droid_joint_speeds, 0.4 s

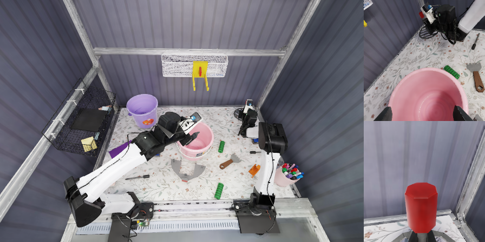R joints -6 130 71 57 9 -7, 598 -404 145, 96 -27 -3, -27 -95 13, 8. L joints -49 71 73 -27 -1 18, 267 8 347, 61 -67 -42, -79 -54 -29, 62. Camera -141 71 878, 64 -2 -76, -2 -100 1

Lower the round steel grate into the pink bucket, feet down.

[0.00, -0.24, -0.24, -0.01, -0.28, -0.13, 1.00, -0.05, -0.08, -0.09, 0.18, 0.02, 0.09, 0.32]
